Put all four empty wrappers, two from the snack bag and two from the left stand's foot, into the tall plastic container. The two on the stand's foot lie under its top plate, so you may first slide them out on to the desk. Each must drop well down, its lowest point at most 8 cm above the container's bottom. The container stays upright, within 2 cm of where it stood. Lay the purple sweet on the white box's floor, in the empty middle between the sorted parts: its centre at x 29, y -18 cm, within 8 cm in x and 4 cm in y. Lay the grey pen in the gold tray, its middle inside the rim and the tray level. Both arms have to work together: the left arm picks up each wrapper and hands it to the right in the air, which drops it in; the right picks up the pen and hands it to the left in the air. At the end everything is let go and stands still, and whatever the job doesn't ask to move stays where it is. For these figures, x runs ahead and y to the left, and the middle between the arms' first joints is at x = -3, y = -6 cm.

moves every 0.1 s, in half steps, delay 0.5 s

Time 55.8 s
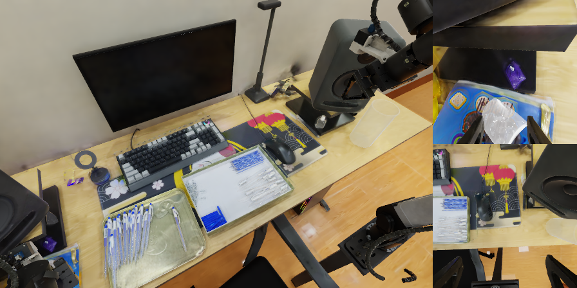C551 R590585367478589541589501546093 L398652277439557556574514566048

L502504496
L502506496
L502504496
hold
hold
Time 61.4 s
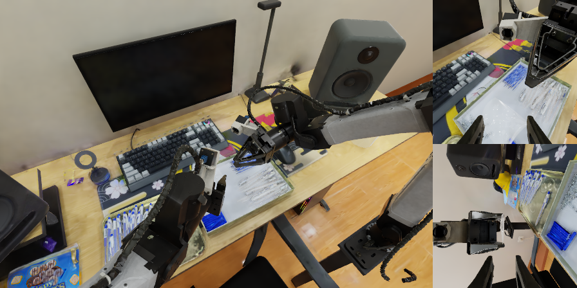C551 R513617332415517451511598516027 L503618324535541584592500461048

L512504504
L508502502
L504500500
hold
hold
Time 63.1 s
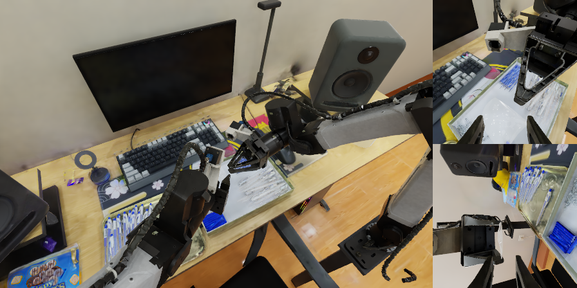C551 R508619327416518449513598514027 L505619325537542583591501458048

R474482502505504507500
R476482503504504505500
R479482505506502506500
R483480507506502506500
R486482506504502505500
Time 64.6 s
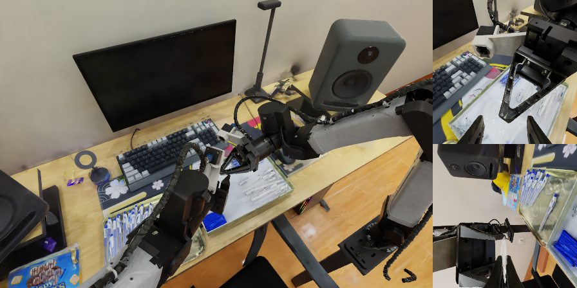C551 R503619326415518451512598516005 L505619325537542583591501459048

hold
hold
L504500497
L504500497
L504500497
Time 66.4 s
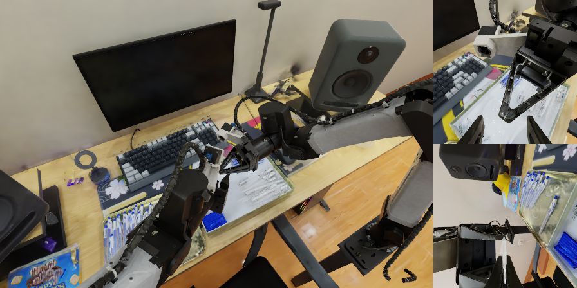C551 R502618326414518452511598517005 L505618325537541583591501459057

R504504502 L496502500
R504504502 L496502500
R504504500 L484494483
R503504499 L471486462
R527496512 L454480446499494502462
R553488528 L441464444502490501462
R556484530 L448464461503490499479
R568480525504504493500 L435490470499482502500
R577486514507504488500 L421516474493476505500
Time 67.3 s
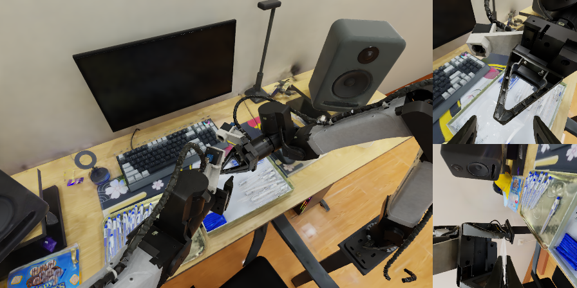C551 R502618326414517451510598517005 L504620323538543582590500457062

R568494504505504487500 L422524481491474504500
R575502508507508483500 L411522484491468504500
R582512512506512476500 L406518486493466505500
R573516507505510478500 L414516486493468505500
R578514512509514475500 L408520485493466505500
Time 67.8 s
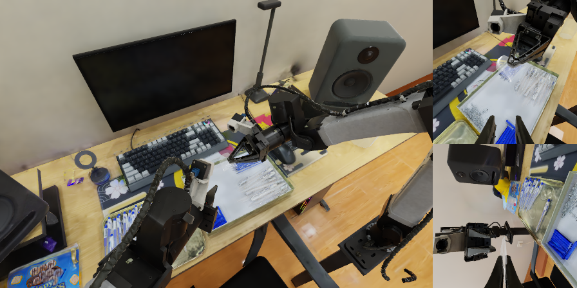C551 R511615333413520456513597519005 L497617313537543582591500458024

R581512514510514473500 L404524481490464506500
R569508512508514477500 L412522483491466504500
R575502517510514476500 L407522482490464506500
R577500516513516475500 L405524479492464507500
R568500513511512479500 L412522478492468507500
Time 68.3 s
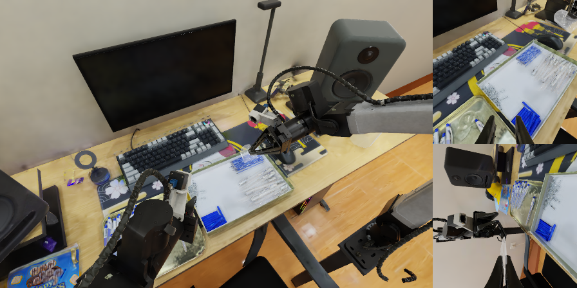C551 R525613338411530464522595523005 L485622309525549583596501471024

R576498515512514477500 L406526477492466507500
R579498517511514474500 L404524476492464507500
R569498512510512478500 L414522479492468507500
R573496512510514478500 L408524476492466507500
R578498510510514476500 L405526474492464507500
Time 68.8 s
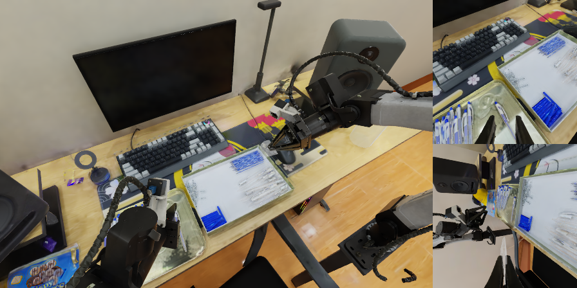C551 R539613343412543477537589527005 L471628305511556582599502486024

R569498507509512480500 L414522475492468507500
R575496513510512478500 L410524473491466509500
R579496513510512476500 L407524471491464509500
R568496509510510478500 L415522473491468509500
R573494507510512478500 L410526468491466509500
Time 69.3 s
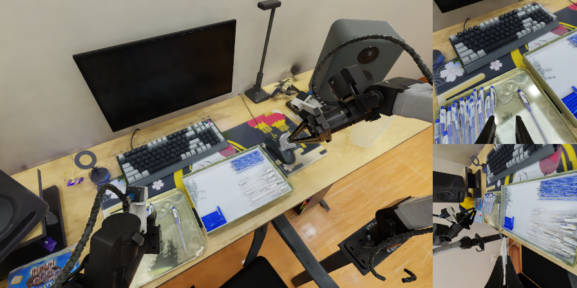C551 R552612348416554490550582528005 L458633302498560580600504500024

R578496507510514476500 L407526466491466509500
R567496506509512480500 L415524468491468509500
R572494509510512478500 L410524468491466509500
R577494509510512476500 L409526467490466510500
R565494505507510479500 L418526467488468510500
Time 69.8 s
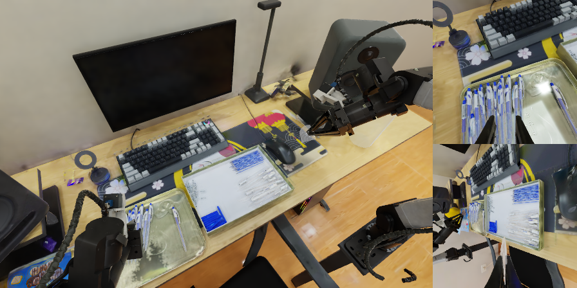C551 R566611354423563504562573529005 L446638299484565575599507515024

R570494508507512479500 L413534463486468509500
R575494508508514477500 L410540461485466510500
R564494507508512481500 L418538463485468510500
R570494510509514480500 L414540461485468510500
R573492512510514478500 L412538460485468510500
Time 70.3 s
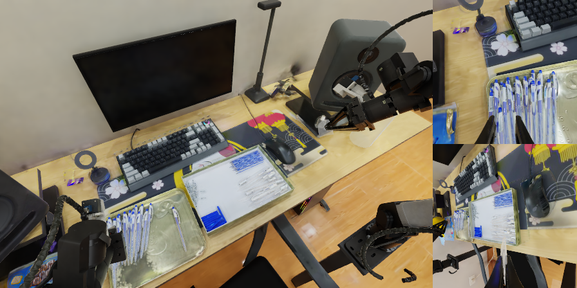C551 R581609360432571518573563526005 L432642295471567568595510530024

R562490508508510481500 L420532464488470510500
R555492507507510483500 L429528467488472510500
R546494502504508484500 L439524470490476510500
R562494508506512480500 L451516476493480510500
R577492516510516478500 L463508480495484509500
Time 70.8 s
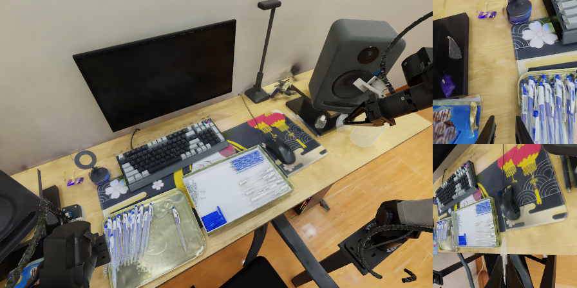C551 R594608364443577529582552523005 L419647291461571559589515542024

R567492515508514481500 L474502486498488508500
R569494519509514480500 L477502488498488508500
R575492524511514479500 L476502485496488507500
R567494522510514481500 L476504485496490507500
R573492525511514479500 L480502487497490505500
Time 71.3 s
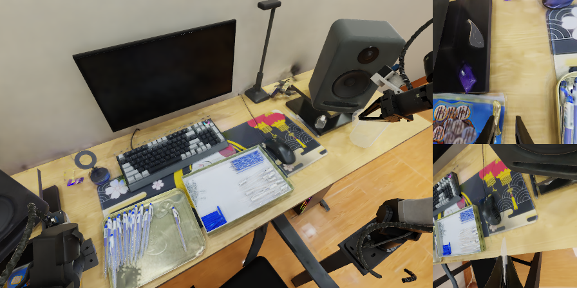C551 R607607368455580540589542518005 L411652287455573551585518549024

R575492529511516479500 L488504489498494504500
R567492527510514481500 L495504493
R572494534512518477500 L498504495
R572494539515518476500
R563494536513516480500
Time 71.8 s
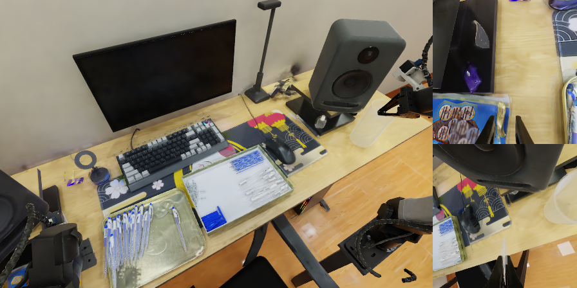C551 R621605372469581550595530510005 L408651286451572549583521553024

R554502543510518481500
R542508545510518481500
R537512545509520482500
R531516539508518486500
R526514532506516489500
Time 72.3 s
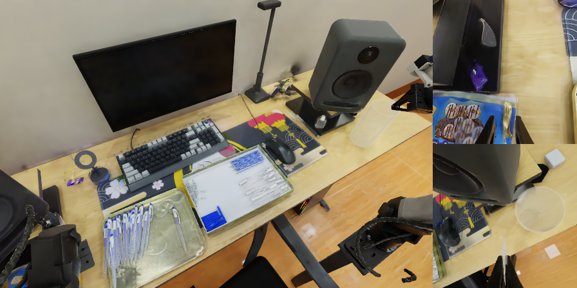C551 R634604378485579559599517503005 L408652286450572548582522553024

R522512527506516492500
R517512523506514494500
R516514522503514495500
R514512521503512495500
R513514523503512495500
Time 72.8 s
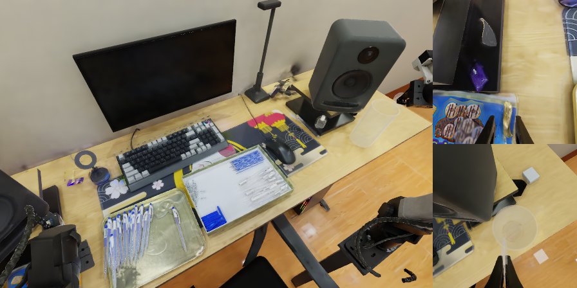C551 R639605384497577564600507497005 L408652286450572548582522553024

R512514520503512495500
R510514515502510496500
R509512509501508498500
R507510504500508500500
R504510502499506502500
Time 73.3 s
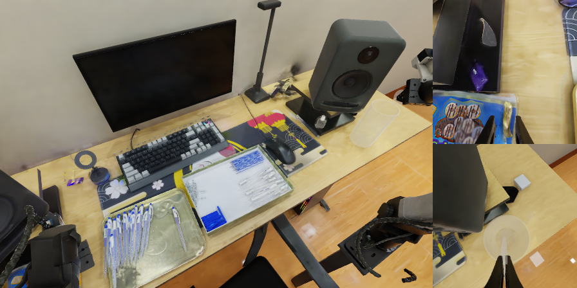C551 R641605388504574567600502492005 L408652286450572548582522553024

R502512501499506502500
R502512501497506501500
R502510501
R502504501
hold
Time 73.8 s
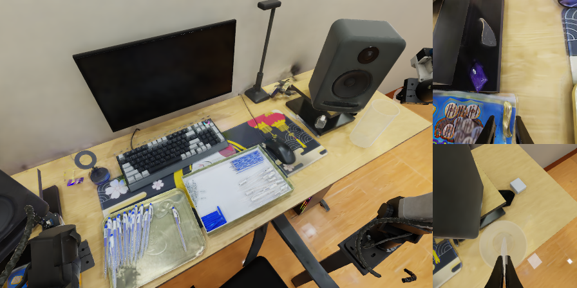C551 R642605389506573568600501490005 L408652286450572548582521553024

hold
hold
hold
R501520507 L500510500496500500500
R501538514 L499520497494500499500
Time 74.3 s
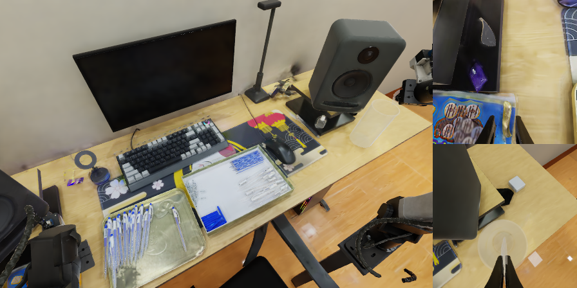C551 R642607389508574567599501488005 L408652286450572548582521553024

R501554514 L499528497492500498500
R501554514 L497528496492500498500
R502538513 L499522497494500499500
R505524512507500499500 L500516500494500499500
R503510511507500499500 L501518498494500499500
R502502508 L501520498492500498500
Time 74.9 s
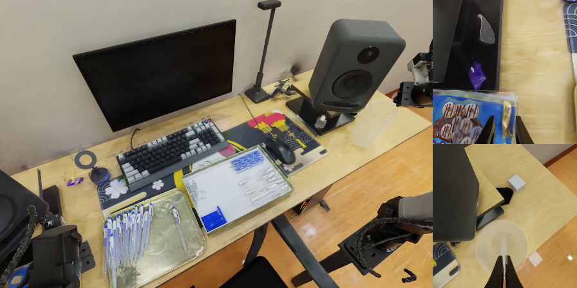C551 R642613390507575566599501488005 L408654285450574546582522553024

R502496505 L501516498
R501496503 L499508502
R501498503502498501528
R500500500500498500528
R500500500500498500516
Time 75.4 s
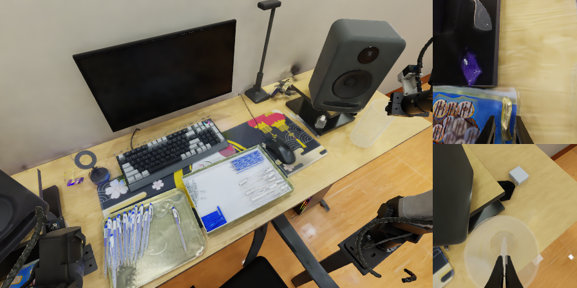C551 R643619391508574567599501487005 L408659283451576542582524552024

hold
hold
hold
hold
hold
